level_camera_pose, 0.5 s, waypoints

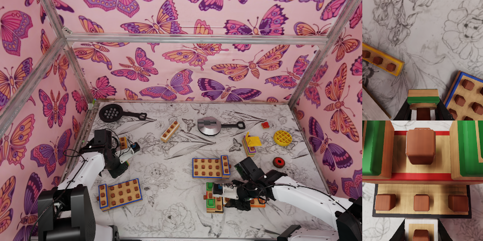R 193 834 281, -45 89 0, 5 2 100, 31. L -236 806 417, 15 93 34, 61 18 -77, 30. Camera 879, 1 77 64, 100 -1 0
R548709320455589500505502600031 L441701354515593534561518423030

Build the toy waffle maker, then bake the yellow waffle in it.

R544714322446584499499500600016 L483700353564567538541512409016
